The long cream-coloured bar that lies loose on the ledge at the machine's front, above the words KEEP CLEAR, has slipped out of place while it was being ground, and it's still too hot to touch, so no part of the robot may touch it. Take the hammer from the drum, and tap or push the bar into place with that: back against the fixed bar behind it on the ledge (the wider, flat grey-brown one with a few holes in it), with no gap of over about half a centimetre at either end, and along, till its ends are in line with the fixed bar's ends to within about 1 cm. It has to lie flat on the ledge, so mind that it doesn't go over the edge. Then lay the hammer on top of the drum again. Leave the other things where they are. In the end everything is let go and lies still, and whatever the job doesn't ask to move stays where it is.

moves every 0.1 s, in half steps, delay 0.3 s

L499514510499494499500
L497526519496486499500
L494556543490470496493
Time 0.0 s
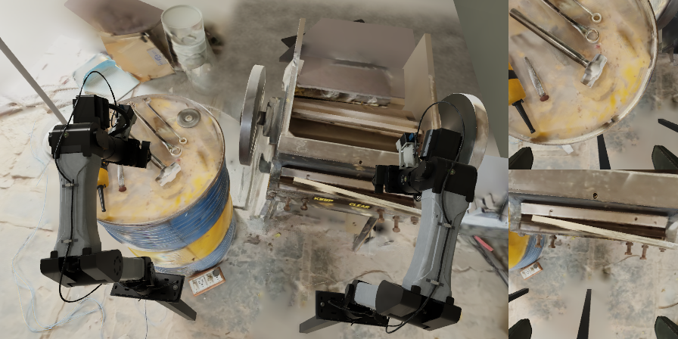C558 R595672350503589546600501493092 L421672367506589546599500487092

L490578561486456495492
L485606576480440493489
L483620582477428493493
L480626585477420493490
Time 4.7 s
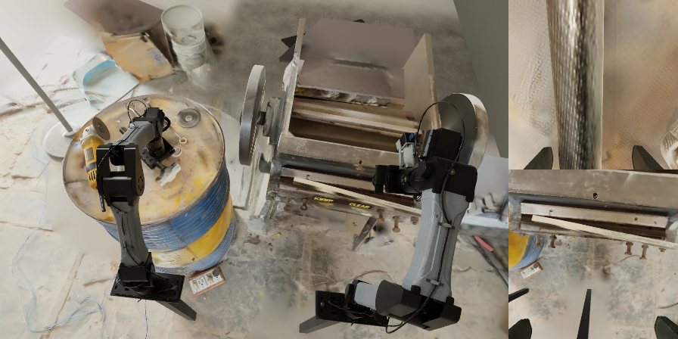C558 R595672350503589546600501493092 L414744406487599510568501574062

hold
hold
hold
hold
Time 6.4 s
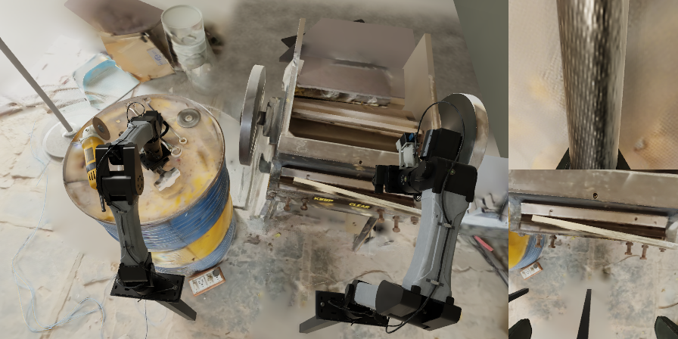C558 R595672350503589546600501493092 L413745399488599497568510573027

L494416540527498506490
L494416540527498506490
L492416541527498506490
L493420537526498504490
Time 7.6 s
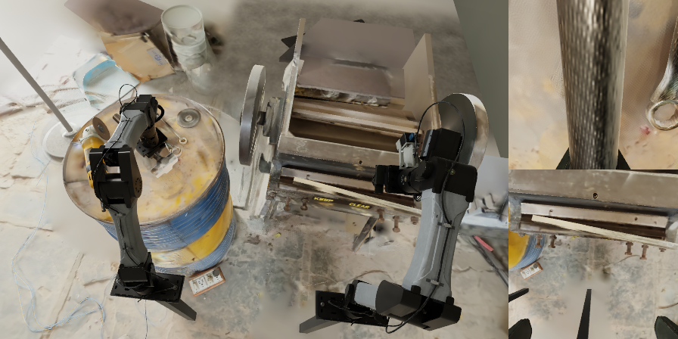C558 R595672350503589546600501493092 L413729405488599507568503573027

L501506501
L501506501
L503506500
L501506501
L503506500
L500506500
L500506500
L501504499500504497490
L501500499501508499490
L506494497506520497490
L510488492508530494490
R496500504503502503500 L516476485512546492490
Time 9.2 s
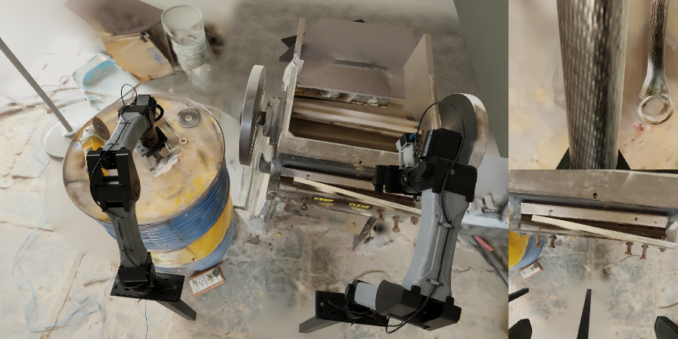C558 R595673350503589546600501493092 L414727407490598517577497563027

R447500517527510530500 L560448479540604498490
R433506520529510540500 L580450478544608499490
R422512521528510547500 L594450480550610499490
R409518520525508555500 L609450477554610500490
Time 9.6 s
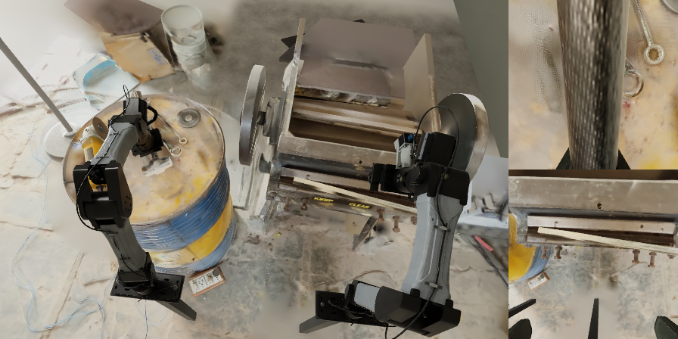C558 R593675354500585553599507490092 L416719405500593536595488529027

R400524518523508558500 L619450476558610501490
R393528514519504563500 L633452472561610504490
R391530510515502564500 L646452470564612504490
R391532507510500566500 L654454464568612505490
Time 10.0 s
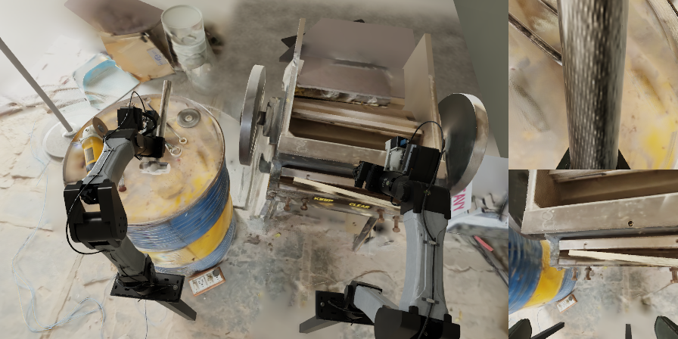C558 R584678358489575566596524489092 L423714402514585550599491487027

R390534503508496566500 L656456458574610505490
R391536496502494566500 L659458452575608506490
R393538493498490565500 L660460445577606507490
R395536491493486564500 L663464439581602509490
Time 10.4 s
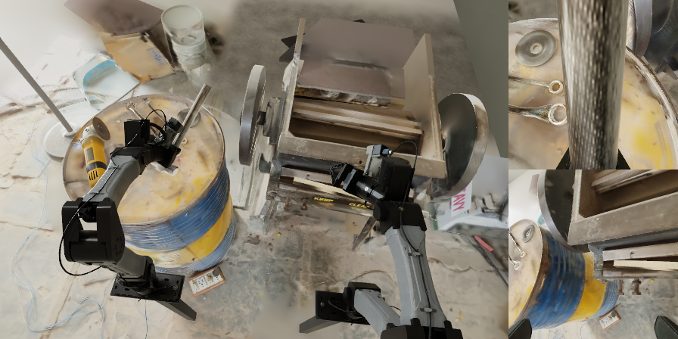C558 R565684364467556576584555496092 L441708399536568564579514440027

R396538490489484563500 L661466432584600508490
R399540487483478560500 L658470427585596510490
R401546484477476558500 L653476423588594510490
R406542482474472555500 L646488422590588511490
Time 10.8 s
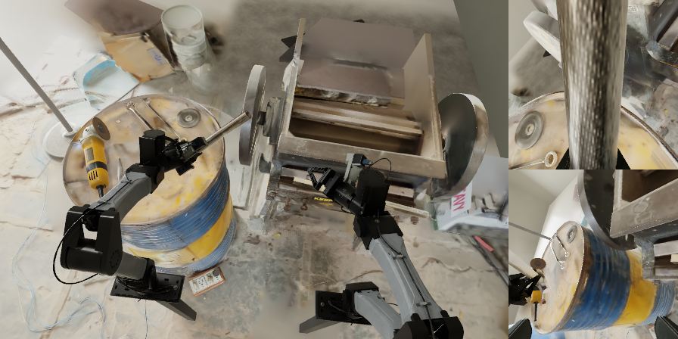C558 R548690365447537576563578506092 L461705396558547567546549426027

R408538479474468552500 L638510422586582513490
R421534477473466548500 L619534425573572515490
R429530474471464544500 L604542430567562515490
R442522475471464538500 L585538439559550510490
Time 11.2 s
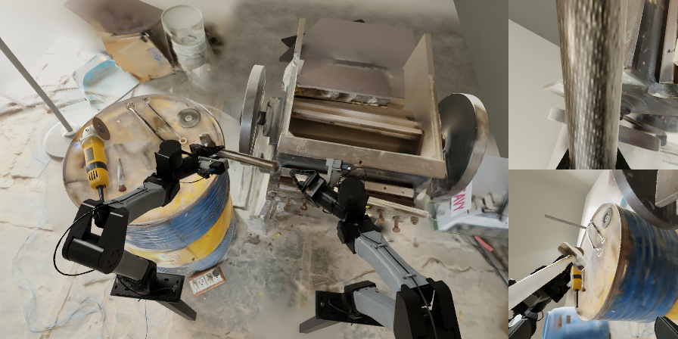C558 R533695365429520568536592511092 L483696389580518557516585450027

R448518474472464531500 L574528445553542507490
R458514475476468524500 L558526450536534505490
R465508476480472519500 L550524456526528504490
R474502482487478515500 L538518467517522502490
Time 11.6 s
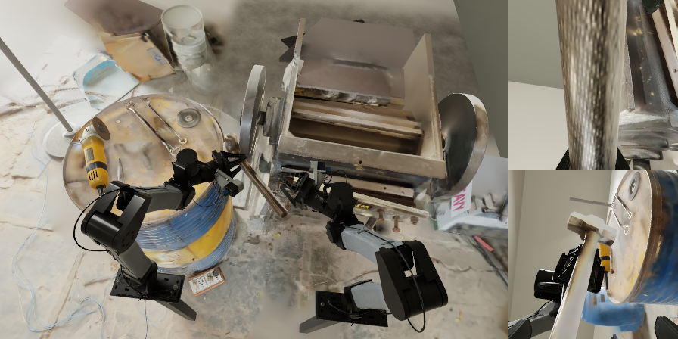C558 R523698364416507555513599508092 L499698382592506540502598482027

R478500486489484512500 L528512474511518499490
R484498491492488506500 L520510481507514498490
R488496492494492503500 L513508485506514497490
R491494495499494501500 L512508487504512498490
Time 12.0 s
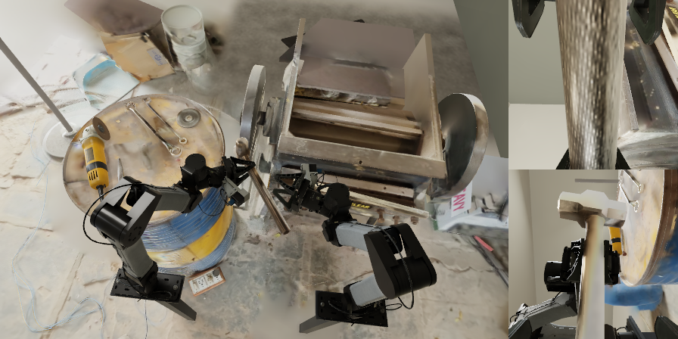C558 R519700362410502544503600501092 L505701377594505533497600493027

R491492498 L512510487504512498490
R491492498 L512510487504512498490
R493492499 L512510487501512499490
R494492500 L509506487500510500490
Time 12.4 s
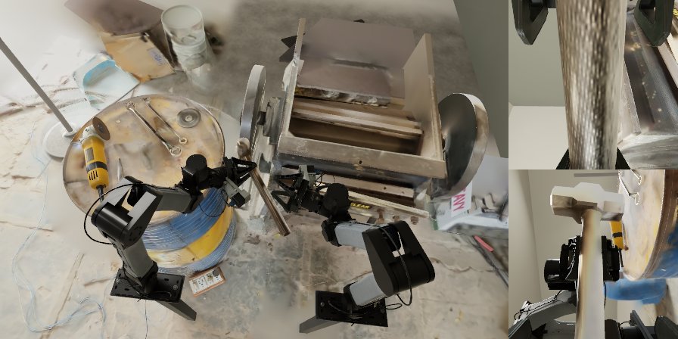C558 R518700361409502542502600498092 L506700377595504532498600495027

R497492503 L507498490501508499490
R497492503 L503494494
R499494504 L500496500
R499496501
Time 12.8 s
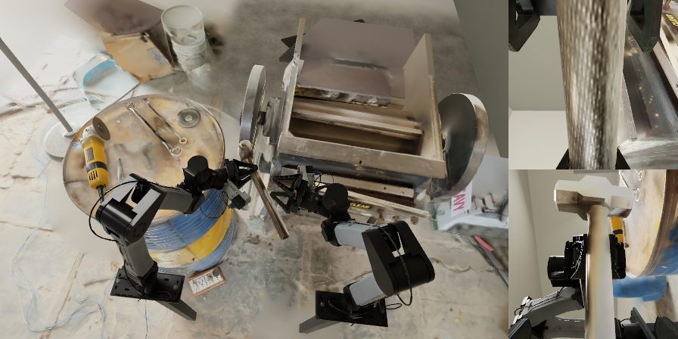C558 R518700360409502541501600497092 L507702376596504528498600495027

L499500504
L499500504
L499498504
L499498504
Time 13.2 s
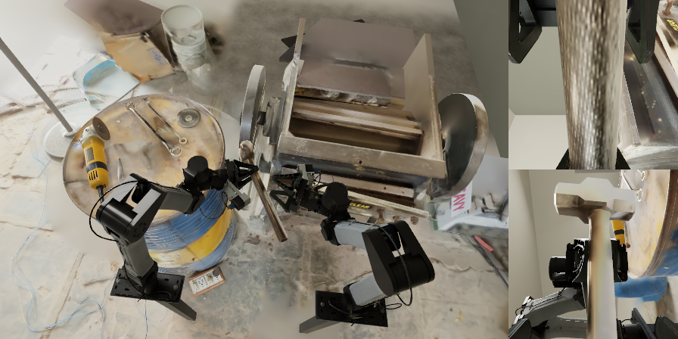C558 R517699361409502540501600498092 L507702375597502526498600497027

L499498504
L499498504
L499498504
L499498504
R485502508500500503490 L499498504
R468504512500500503490
R460510518497500503480
R464512522496504504485
R471508523496506504493
R476508521497506503500
R484506518497506503500
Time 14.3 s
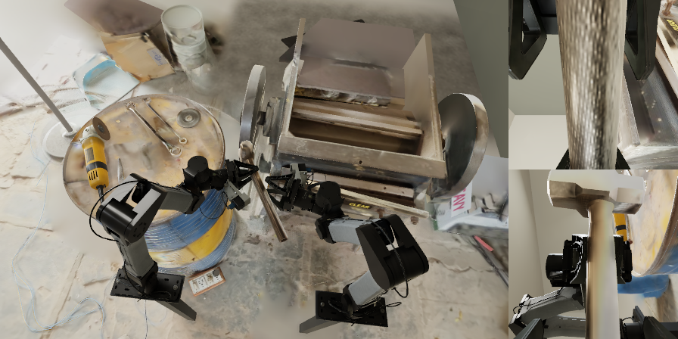C558 R512699361407501537500600498071 L507702375597502526498600497027

R488506516499506501492
R489506515499504501492
R488506516
R487508515497504503500
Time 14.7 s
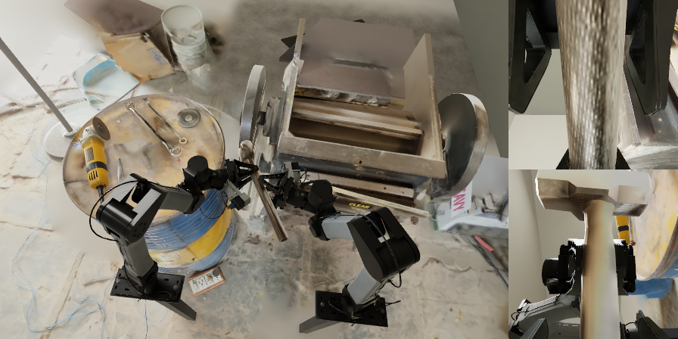C558 R507700363407500537498600497066 L508702375596502526499600497027

R488508513
R493508510
R499506510
R500504508
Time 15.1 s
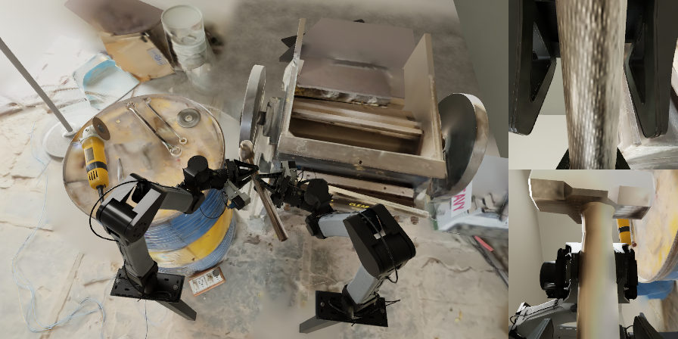C558 R505700364407499537498600497060 L508701375597502526499600497027

R500504508
R502506507
R502506507
R500506506
